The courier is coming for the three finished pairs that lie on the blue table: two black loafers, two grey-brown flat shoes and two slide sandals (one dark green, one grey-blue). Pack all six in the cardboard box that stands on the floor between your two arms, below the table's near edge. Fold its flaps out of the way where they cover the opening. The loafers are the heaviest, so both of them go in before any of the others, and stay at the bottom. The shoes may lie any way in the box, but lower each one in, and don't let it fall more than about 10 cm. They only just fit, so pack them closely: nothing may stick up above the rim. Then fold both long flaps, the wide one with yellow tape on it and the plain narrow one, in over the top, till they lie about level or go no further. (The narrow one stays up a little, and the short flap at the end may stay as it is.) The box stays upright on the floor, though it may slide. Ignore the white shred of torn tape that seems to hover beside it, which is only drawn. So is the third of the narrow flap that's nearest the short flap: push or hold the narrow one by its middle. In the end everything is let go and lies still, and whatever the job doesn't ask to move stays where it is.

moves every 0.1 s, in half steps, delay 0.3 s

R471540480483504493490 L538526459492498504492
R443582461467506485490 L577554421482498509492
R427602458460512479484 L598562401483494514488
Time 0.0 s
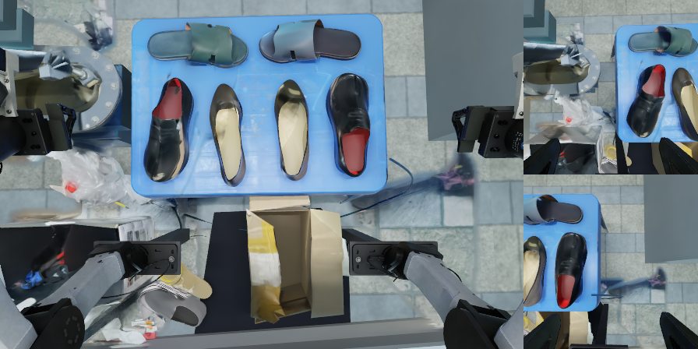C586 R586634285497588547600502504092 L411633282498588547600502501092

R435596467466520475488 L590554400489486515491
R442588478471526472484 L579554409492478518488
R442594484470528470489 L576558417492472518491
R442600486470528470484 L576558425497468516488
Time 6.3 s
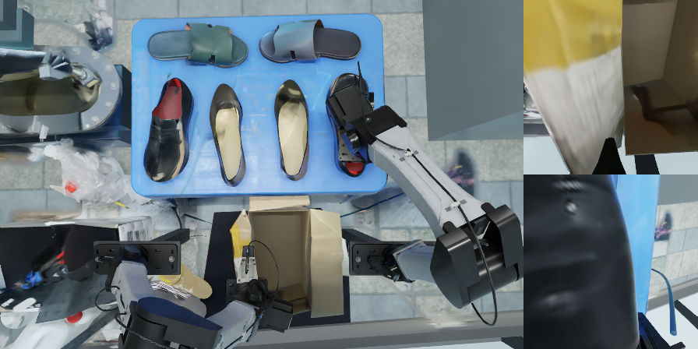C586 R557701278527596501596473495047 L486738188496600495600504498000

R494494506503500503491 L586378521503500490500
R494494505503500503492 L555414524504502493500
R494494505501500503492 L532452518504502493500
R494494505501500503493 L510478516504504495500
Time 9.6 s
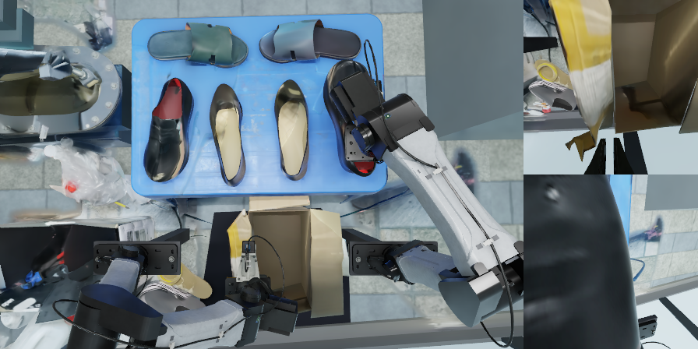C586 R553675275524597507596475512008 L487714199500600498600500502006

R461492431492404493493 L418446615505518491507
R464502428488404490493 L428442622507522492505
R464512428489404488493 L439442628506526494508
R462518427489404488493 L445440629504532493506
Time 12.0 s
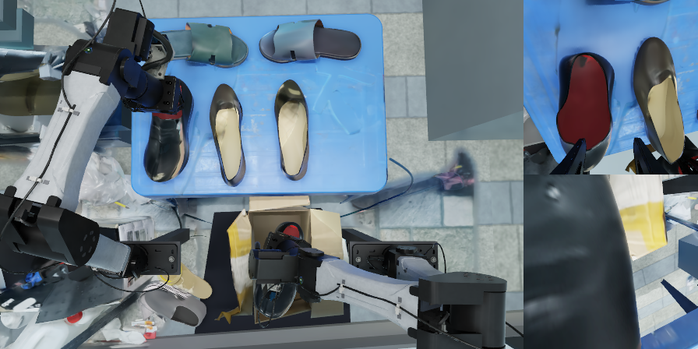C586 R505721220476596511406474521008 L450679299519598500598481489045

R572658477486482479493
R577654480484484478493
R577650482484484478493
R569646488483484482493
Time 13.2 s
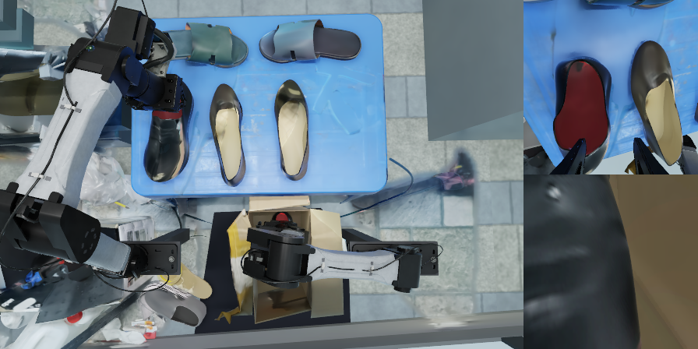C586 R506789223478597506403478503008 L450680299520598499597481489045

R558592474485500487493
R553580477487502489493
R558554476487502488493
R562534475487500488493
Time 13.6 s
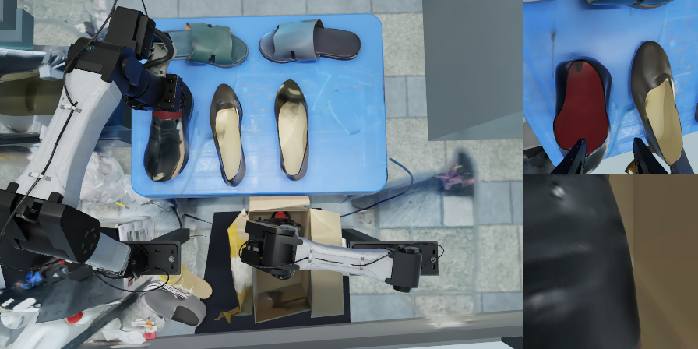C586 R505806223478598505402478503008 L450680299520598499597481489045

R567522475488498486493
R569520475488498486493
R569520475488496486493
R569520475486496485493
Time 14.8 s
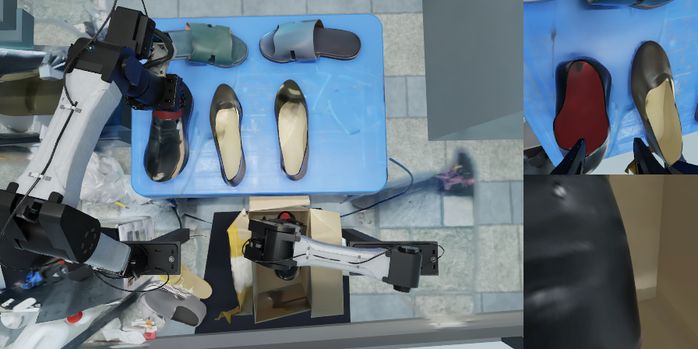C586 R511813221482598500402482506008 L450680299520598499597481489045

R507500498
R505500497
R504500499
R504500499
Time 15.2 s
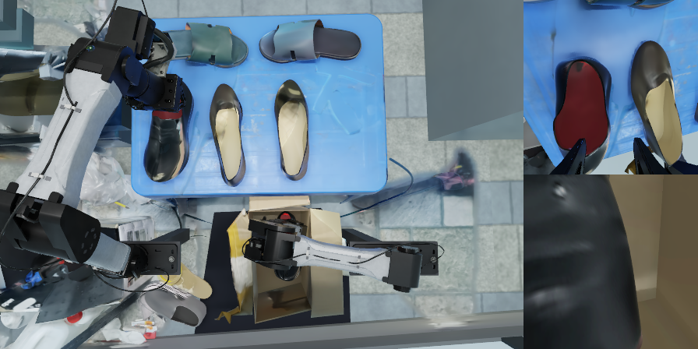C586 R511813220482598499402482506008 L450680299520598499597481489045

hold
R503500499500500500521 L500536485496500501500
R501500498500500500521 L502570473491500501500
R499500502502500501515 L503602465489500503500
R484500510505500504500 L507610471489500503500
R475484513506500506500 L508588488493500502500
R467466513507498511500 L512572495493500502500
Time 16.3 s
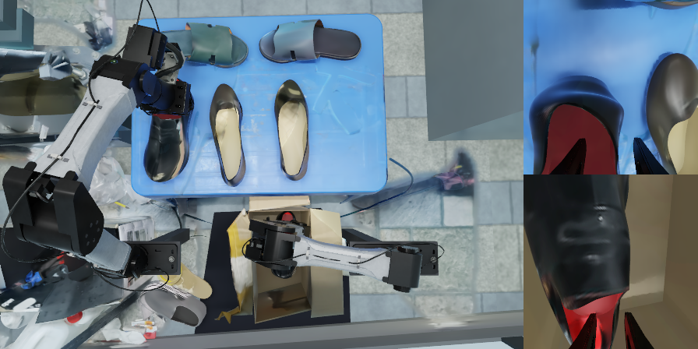C586 R515811219484599496401485505027 L451696302520598503597480488045

R451380508508498513500 L503522476491502501500
R461382503507502511500 L503522476491502503500
R468382496506504508500 L504518480493502502500
R470382489506506506500 L502512488
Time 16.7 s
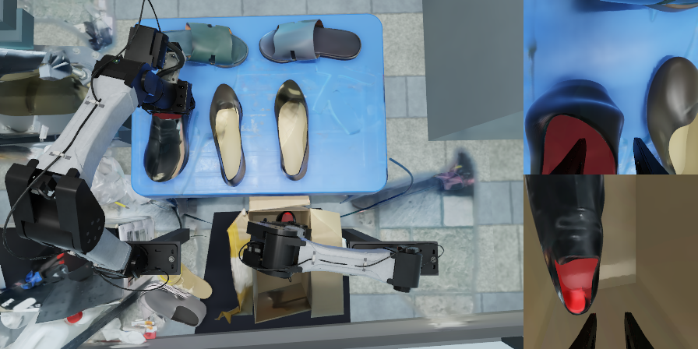C586 R510793219479598497402479502027 L451697302520598503597480489045

R467380485506508508500 L500506494496500501460
R462380488508510509500 L500506494497500501460
R463372491507512511500 L502504494498500499478
R459362491507512513500 L495504494497498501491
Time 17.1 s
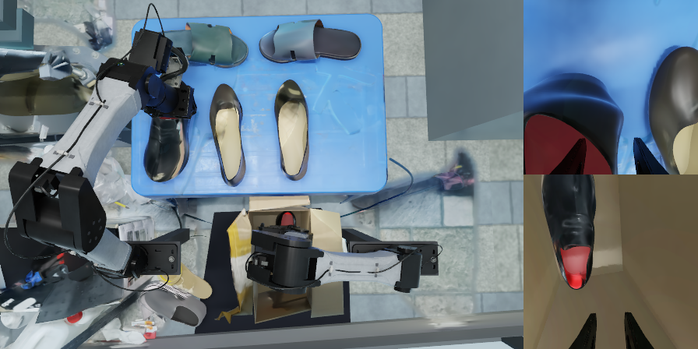C586 R508773217479598497402479501027 L452699300519598501597481488022

R460350494507510513500 L495504494497498501491
R462346494507508513500 L495504494497498501492
R484346503506506508500 L497504497
R503350509505506504500 L497504497
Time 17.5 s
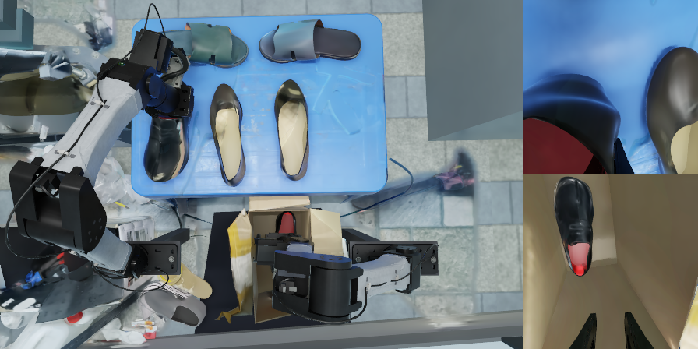C586 R507752214480598498402481504027 L453699300521598500597479488009

R499398510505504506500 L500472508502498501492
R482448509505504510500 L501438517504498499492
R482482509506504508500 L502408520506498500492
R484486510505504506500 L506384533513500498492
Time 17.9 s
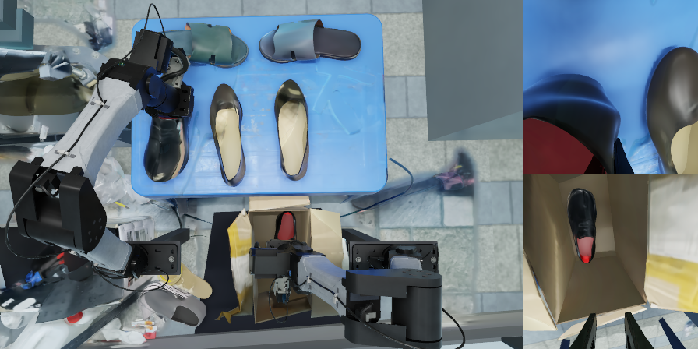C586 R510729213483599499402483505027 L453699300521598500597479488009

R484488510505504506500 L509368538518500495492
R482486509506504506500 L507362523516502495492
R483488507505504506500 L507392519516502495492
R483488507505504506500 L509418526521502492492
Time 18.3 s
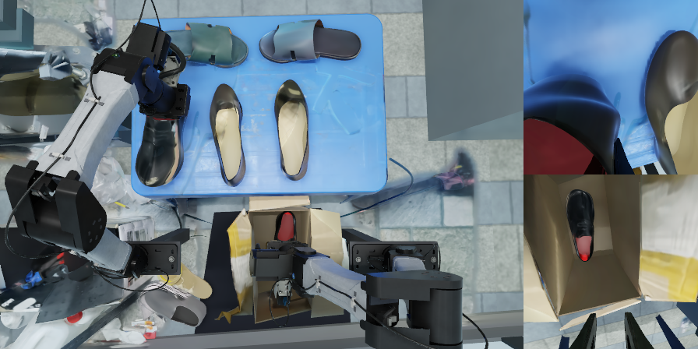C586 R509728214482598499402482505027 L451690298517598493598482490009

R484488503502502507500 L510434528521502492492
R489492503 L509438524521502492492
R494496500 L509438526521502492492
L509440524521502492492
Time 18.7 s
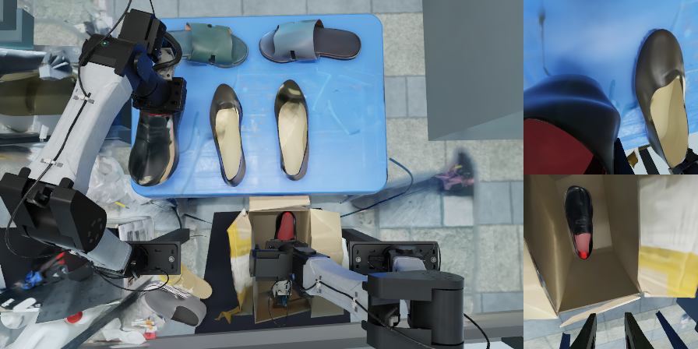C586 R508727215481598501402481506027 L451684297517598491598483491009

L508444521519502493492
L504456514514502494492
L505476506508502496492
L503496499
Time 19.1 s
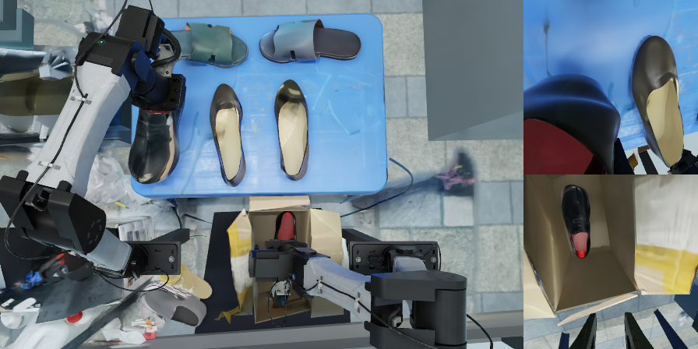C586 R508727215480598501402480506027 L452680300518598497598482490009

L503504499
L503504499
L503504499
L503504499
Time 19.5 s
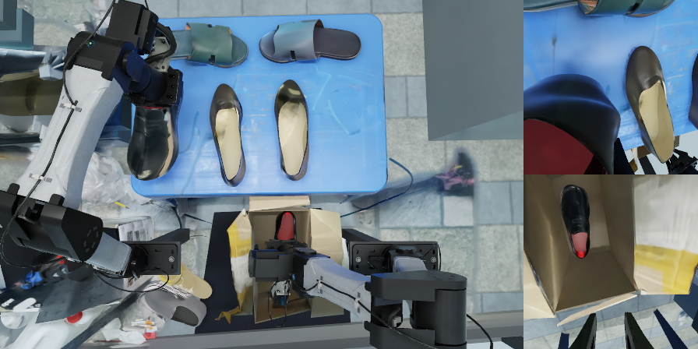C586 R507727215480598501402480506027 L452676300519598501598481489009

hold
hold
hold
hold
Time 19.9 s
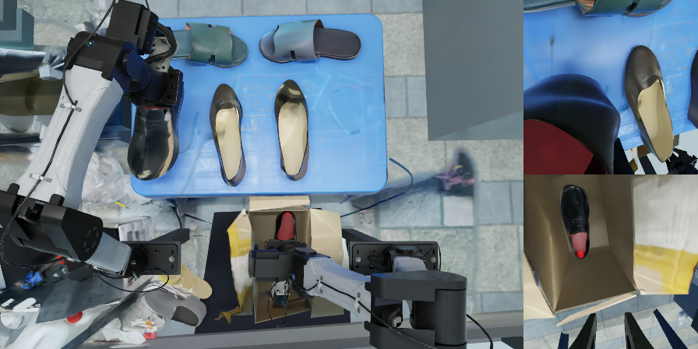C586 R507727215480598501402480506027 L452676300520598500597481488009

hold
R520464529497508501500 L533488462503494499492
R538430558496516505500 L566472424507490498492
R558402577495522509507 L590458381507484498492
R579406577492520504507 L595446371509478497492
R594416574490518499508 L584454371506470500492
R590418572490518499505 L577468375504466501492
R573406575491516503506 L574488377503464505492
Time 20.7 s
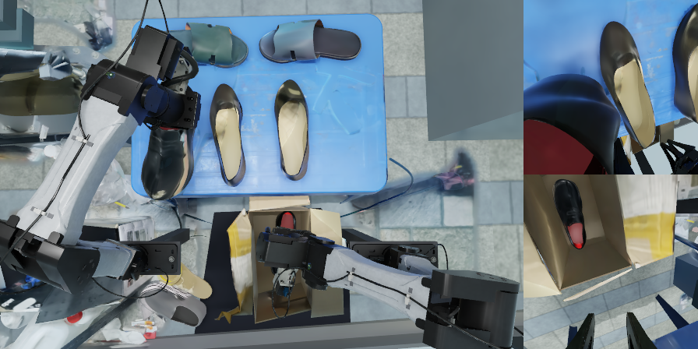C586 R514711227476597503405475521034 L466670284522597503597478486009

R552394581492516506500 L573502374503462505492
R541396588491520508508 L572518376505460506492
R540404592489524507507 L571528380507458504492
R536440614487530508510 L563538386508456507492
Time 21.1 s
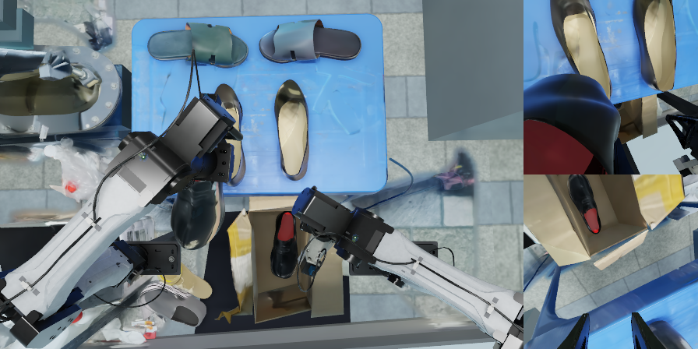C586 R529695241479598502410480540041 L482664260522597507597479490009

R530474633484534510507 L557542392510456507492
R523512641481536509510 L552578407510458507492
R516526643481536509507 L553616418512462510492
R512524642482540511511 L539658441512464510492
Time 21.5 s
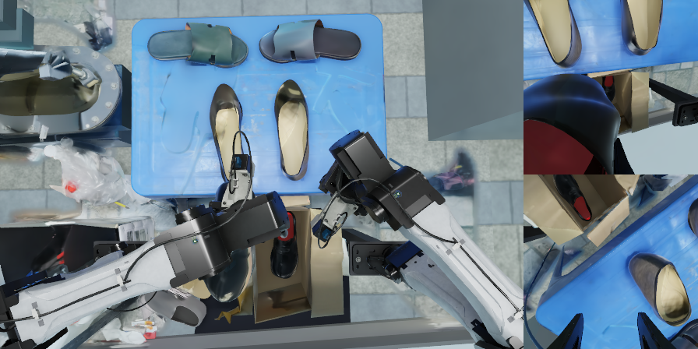C586 R536682262476597503423479560054 L495666236519597512598481497009

R514514643484544512508 L526680458512468510492
R512504642487548515511 L520676464512472510492
R508504641486550517508 L517664459513476511492
R498508640484552518512 L521656452512480508492
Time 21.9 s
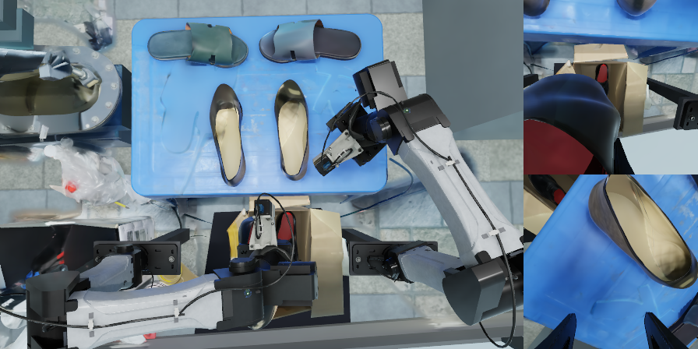C586 R540685288473596502440482578067 L507687222518597517598481507009

R490510639482554517509 L521654452511482505492
R485512640482556517512 L510660469511484505492
R485512640481558519508 L501662484509486505492
R490514627484554518505 L488656505509488505492
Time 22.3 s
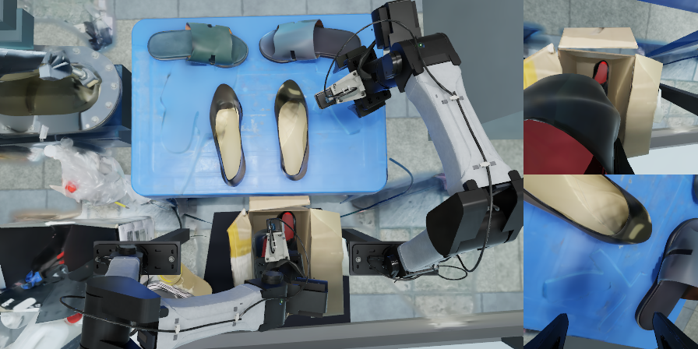C586 R540683315467594508464479591083 L513712212514597521598483513009

R492518613484550516500 L474652517509490505492
R496520566486536512500 L464644522508494507492
R497524529489522509500 L461638523508496509492
R502522501487512507500 L460630519508498509492
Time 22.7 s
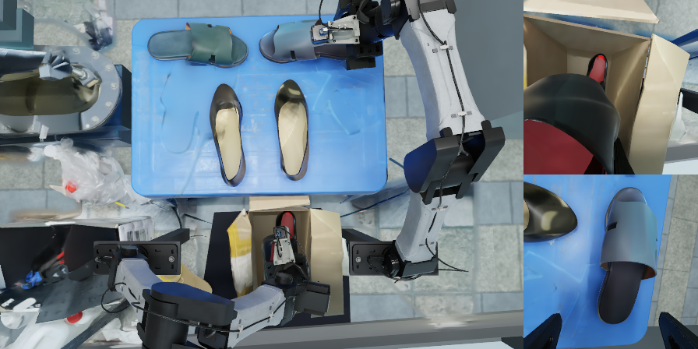C586 R537682338463592514490481598091 L517737209515596523597481516009

R501520496488506505500 L462626515508500507492
R501520496491504503500 L467620513507502504492
R503526499491502503500 L474618511507504504492
R503526497491502501500 L478616510507504504492
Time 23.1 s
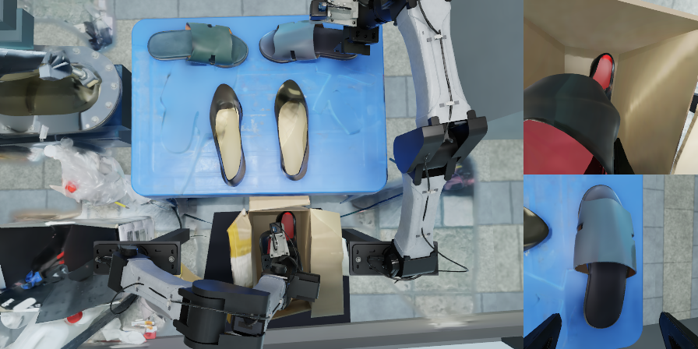C586 R537682342462591516499482598091 L514758210514596523597482516009

R503520497494500500500 L481616509506504502492
R501506498 L481610509506506502492
L479606508506506502492
L487592508506504500492
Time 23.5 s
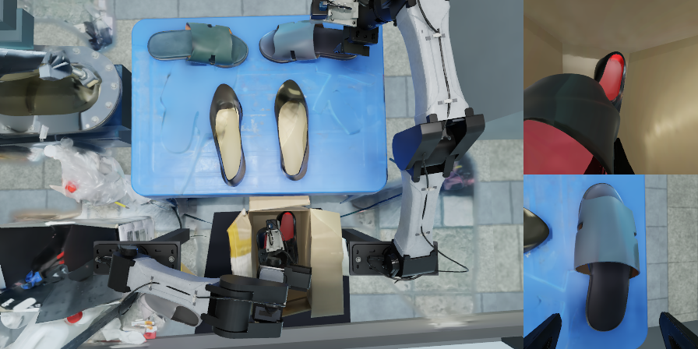C586 R537685342462591513501486599091 L513777210515596523597481515009

L496580507505504497492
L494550506505502497492
L489528507
L482514509
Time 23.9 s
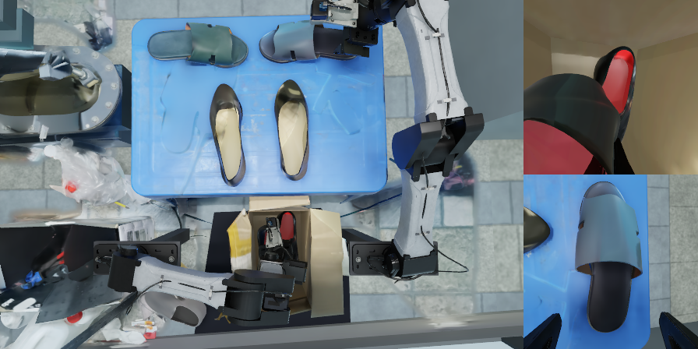C586 R537685342462591513501487599091 L513792210517596523597480513009

L482514509
L479514508
L478514510
L478512510505500504492
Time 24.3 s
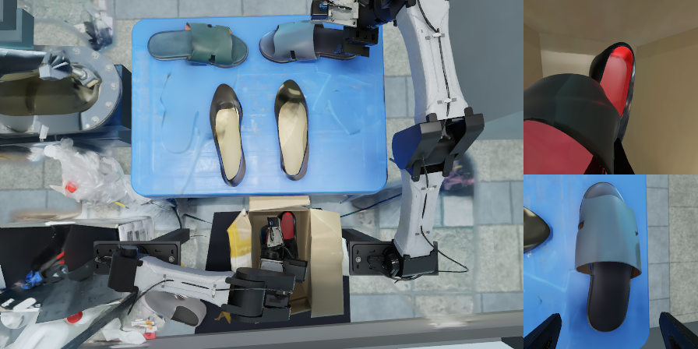C586 R537685342461591513501486599091 L515793210519596523597478513009

L481508507
L488504505
L491502503
L491502501
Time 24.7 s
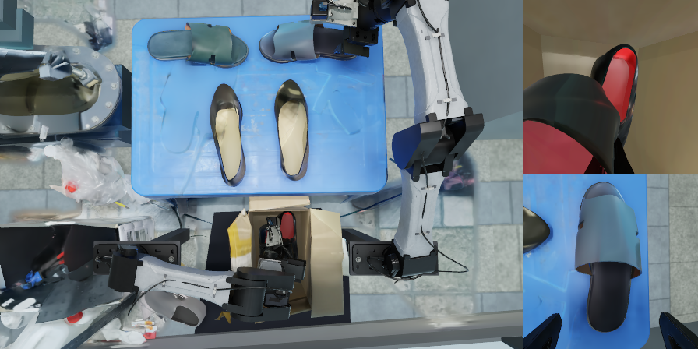C586 R537685342461591513501486599091 L513795210518595524597478512009

L492502500
L496502501
hold
hold
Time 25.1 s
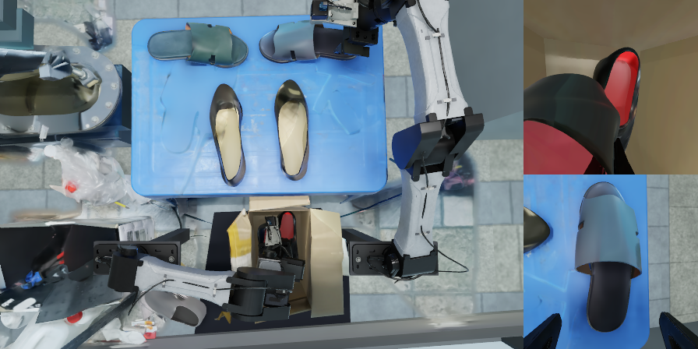C586 R537685342462591513500486599091 L512795211518595525597479512009

hold
R502538488492502500500 L501500498500500500520
R503574478484502497500 L501500498500500500520
R503602482480502498500 L501500498500500500515
R501598498486502498500 L506498502
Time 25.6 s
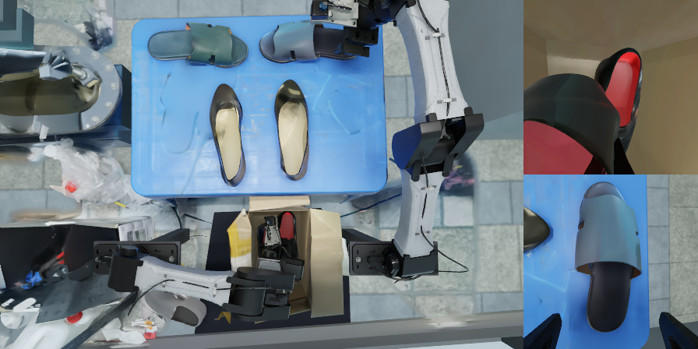C586 R537686342461591513500486599091 L512795211518595525597479512013

R500580508492502500500 L518478502500498494500
R499566504492502500500 L527460500500496492500
R500546500 L531424501499496491500
R499534502 L542388501499494489500
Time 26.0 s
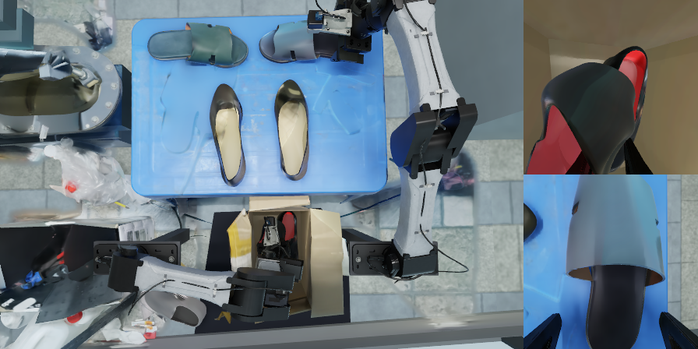C586 R537700342462592507500492600091 L511796211517596524597480511028

R501532504 L551364499499492489500
R499542504498502499500 L552358500500492487500
R499536502 L541362502499492489500
R501520498 L519374506499490496500
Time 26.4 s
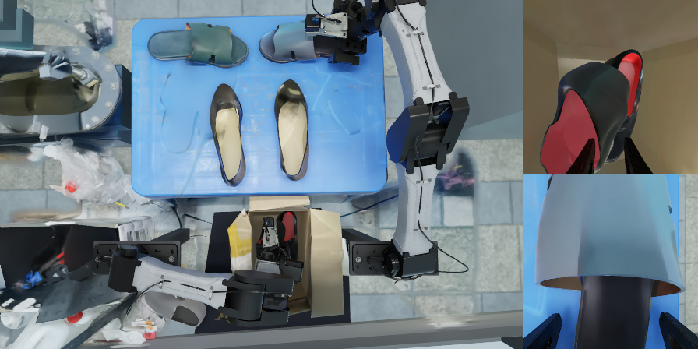C586 R537704343462592507500492600091 L511787210517596524597480511028

R503516490 L511374505501490498500
R502516492 L517368505499490496500
R503516490 L523350505500492494500
R502516492 L523340507499492491500
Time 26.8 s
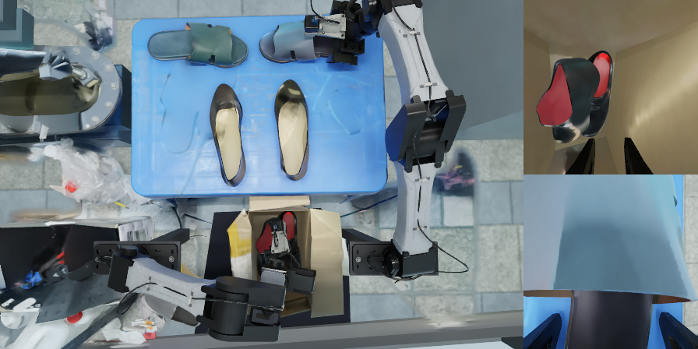C586 R537708345462592508500491600091 L517763210519595524596478514028

R501514490 L497338510501494498500
R502516492 L472342510501494504500
R504514493494502498500 L474396511501494503500
R504514493495502496500 L491448510501494498500
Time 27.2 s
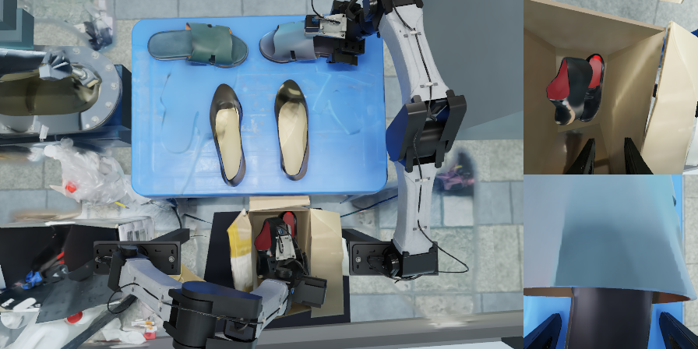C586 R537707345461592508501491600091 L520739210518595525596477515028

R502514492 L489490509
R502514492 L485500508
R506514494 L487498507
R506514494 L487498508
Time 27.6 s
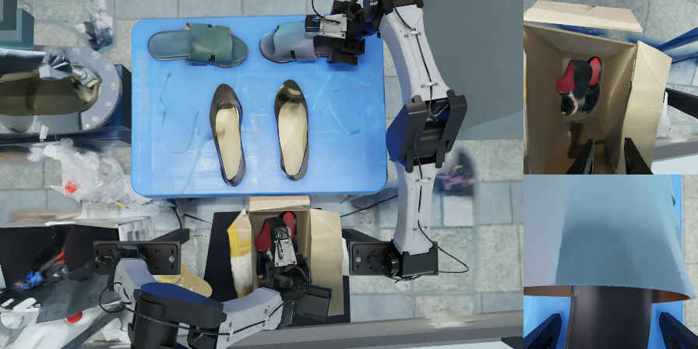C586 R537708345461592508501491600091 L519726210518595525596477516028

R504514493497500497460 L491498508
R502512492496500499460 L496498507
R503508503501500498460 L499496504
R503508503501498498460 L499496502
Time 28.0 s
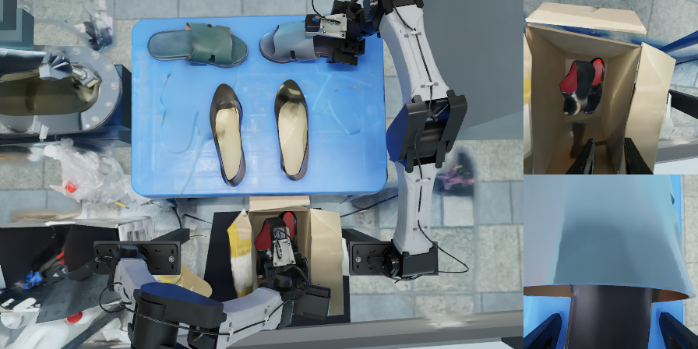C586 R537708343461592506502494600072 L517726210516595526596479517028

R503508503501498498460 L500496500
R503508505 L502496501
R501508504 L502494501
R501508504 L502496501
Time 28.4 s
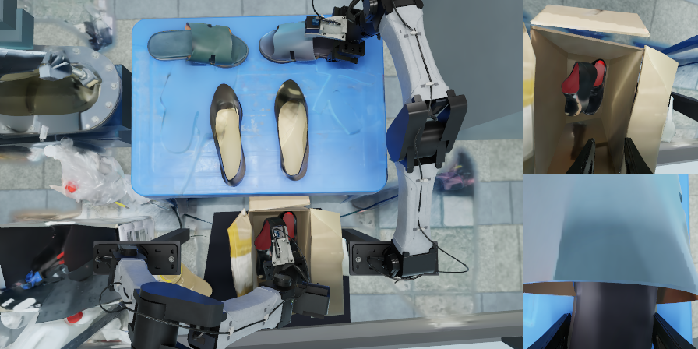C586 R537708343461592506502494600072 L517726211516595526596479518028

R501508504
R503466505504498499490
R503426505507498498490
R501384511516498501490
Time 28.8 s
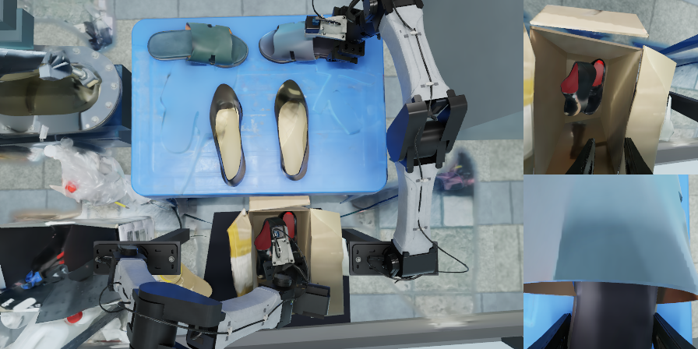C586 R537708343461592506502494600072 L517726211516595526596479518028

R495352523530498505490
R487362529532498510490
R482366530534498513490
R480368531533496515490
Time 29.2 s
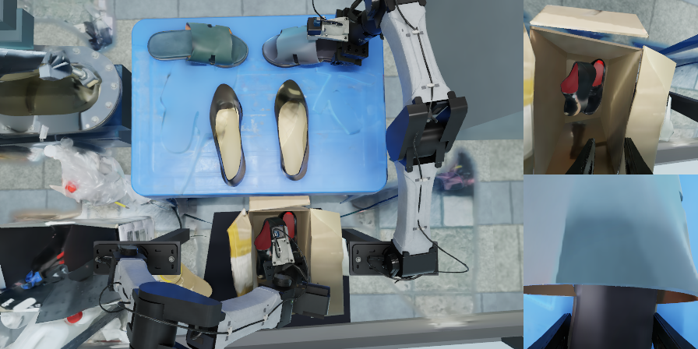C586 R540706340467594502503499600072 L517726211516595526596479518028

R481372526529496515490
R481380526529496515490
R478380529529496515490
R480392523527496515490
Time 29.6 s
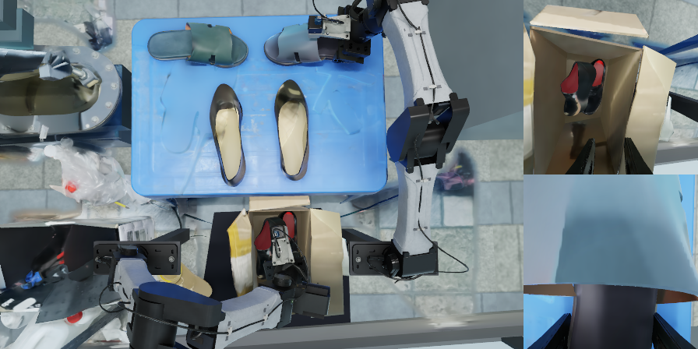C586 R540704341468595503503497600072 L517726211516595526596479518028

R483410515521496513490
R489440507514498509490
R494476505505498504490
R499506502
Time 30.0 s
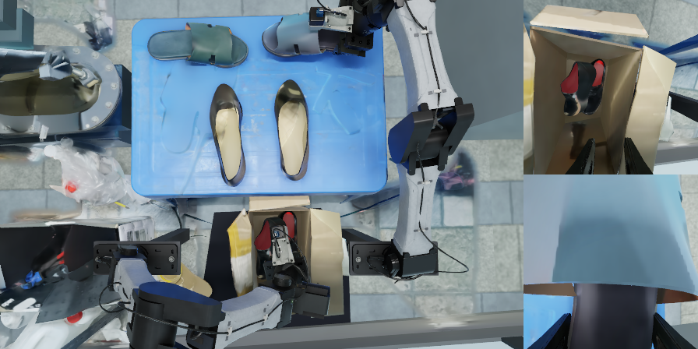C586 R538692344463592512502488599072 L517726211516595526596479518028

R501518498
R501526496494502498490
R503528497494502498490
R504528495492502498490
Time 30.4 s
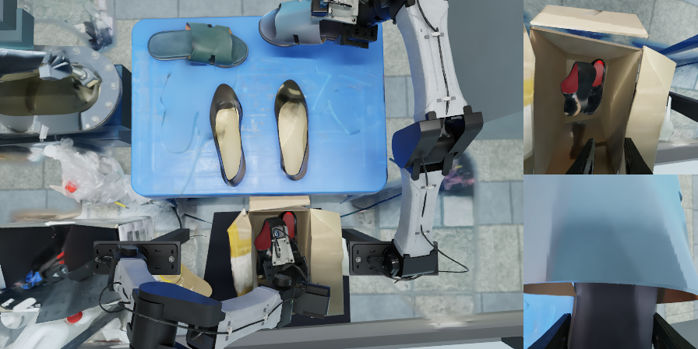C586 R537686345461590517501483598072 L517726211516595526596479518028

R502522494492502498490
R501518496
R503518499
R502514501
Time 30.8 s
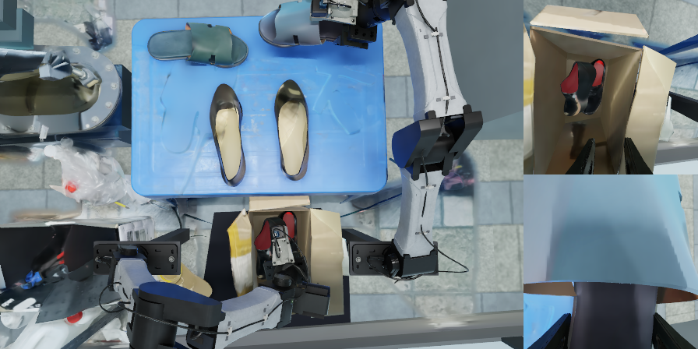C586 R537687345461591516501484599072 L517726211516595526596479518028

R502510501
R502504501
hold
R501496503
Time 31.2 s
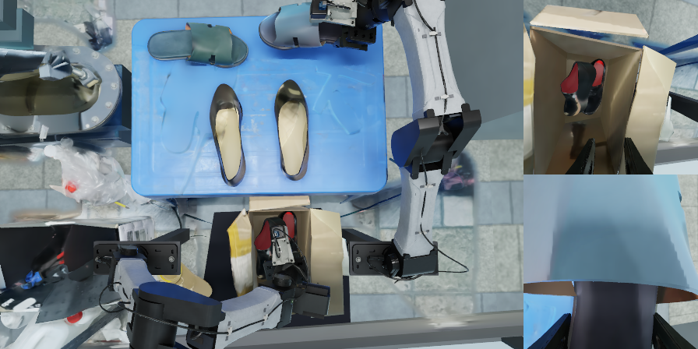C586 R537689344461591514502486599072 L517726211516595526596479518028

R501494503
R499494502
R499496502
R499496502
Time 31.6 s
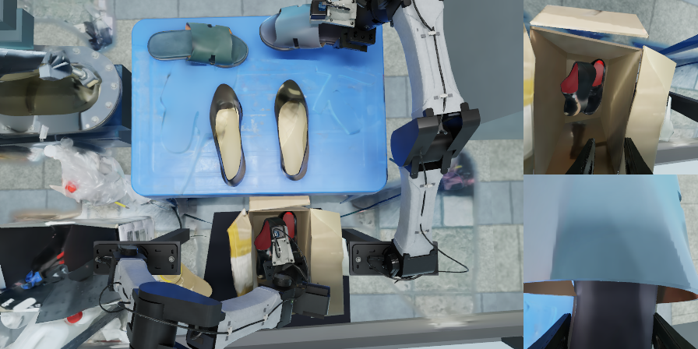C586 R538689344462591513502486599072 L517726211516595526596479518028

R499496502
R499496502
R499496502
hold
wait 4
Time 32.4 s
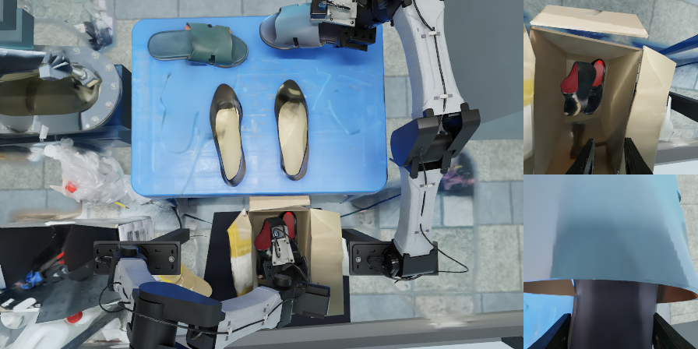C586 R538689345462591514502486599072 L517726211516595526596479518028

R507482452503480499490 L470466516497502497500
R515464406505462497490 L439432533495502496500
R519442359506448495490 L412404546493502496500
R518406350515438498490 L407396544491506495500
R516396348518434502490 L396406543491508501500
R517410340515432500490 L394412544490510505500
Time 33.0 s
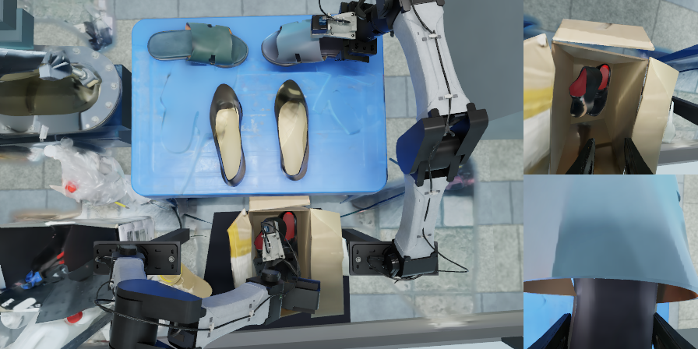C586 R540691331464593503490493599072 L507716217516595526595478520028

R517436331508432500490 L405410556488512505507
R516452327506430500490 L416408566486514506507
R509472323503442499490 L441408588483518507507
R501486318499454497490 L470406608481520507500
